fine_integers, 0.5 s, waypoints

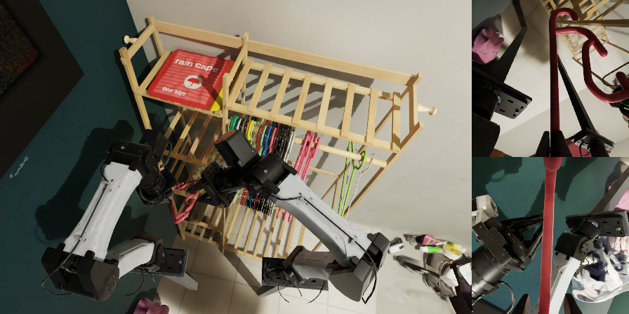R 133 79 296, -9 75 -65, -51 -60 -62, 31. L 150 179 198, -1 -16 -99, 66 -74 12, 7. Camera -121 -35 921, 51 3 -86, 8 -100 1
13293,7851,29620,-22412,5623,3842,3098,15037,17864,19792,27959,10584,-1018,744

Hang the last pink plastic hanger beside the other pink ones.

13425,8017,29789,-22204,6093,3961,2976,15036,17851,19729,27951,10606,-1011,0
